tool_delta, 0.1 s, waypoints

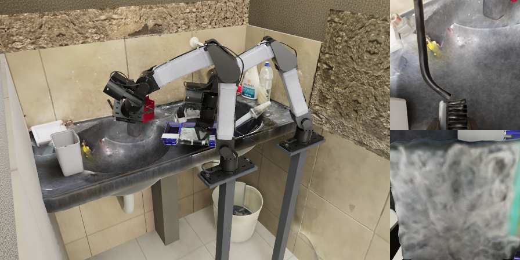R 27 600 1034, -19 98 8, 12 -6 99, 67. L -264 495 971, -43 67 60, 90 34 28, 22. Camera 663, 0 49 87, 100 0 0

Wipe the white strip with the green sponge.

R454496492499489498460 L500501500500500500478
